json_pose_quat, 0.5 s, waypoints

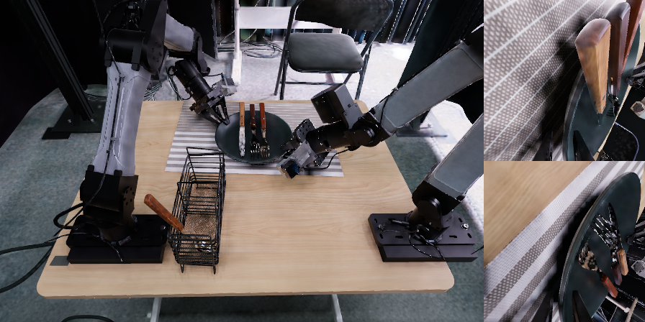R 227 -57 28, 40 57 -71, 41 58 70, 21. L 341 112 27, -41 -58 -71, -41 -58 71, 22. Camera -297 68 562, 67 -1 -74, -1 -100 1
{"right": {"position": [0.227, -0.057, 0.028], "rotation": [0.114, 0.281, 0.881, 0.362], "gripper": 0.021}, "left": {"position": [0.341, 0.112, 0.027], "rotation": [0.366, 0.881, -0.278, -0.115], "gripper": 0.022}}

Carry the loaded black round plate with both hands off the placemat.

{"right": {"position": [0.227, -0.057, 0.031], "rotation": [0.118, 0.280, 0.881, 0.364], "gripper": 0.000}, "left": {"position": [0.343, 0.112, 0.032], "rotation": [0.365, 0.881, -0.279, -0.111], "gripper": 0.000}}
